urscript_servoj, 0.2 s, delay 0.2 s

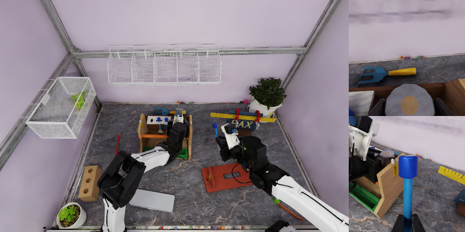R joints 28 67 43 2 -3 -1, 345 -118 221, 81 46 -37, 50 -87 0, 9. L joints -35 113 68 27 -28 -8, 497 48 155, 96 -10 -27, -11 -99 -1, 51. Camera -60 60 872, 64 1 -77, 0 -100 -2
servoj([0.4871, 1.1761, 0.7548, 0.0351, -0.0503, -0.0159]) # right
rq_move(231) # right
servoj([-0.6167, 1.9729, 1.1917, 0.4790, -0.4964, -0.1312]) # left
rq_move(110) # left

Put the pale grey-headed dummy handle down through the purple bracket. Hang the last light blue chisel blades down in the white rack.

rq_move(255) # right
servoj([-0.6249, 1.9011, 1.2173, 0.3573, -0.5048, -0.1359]) # left
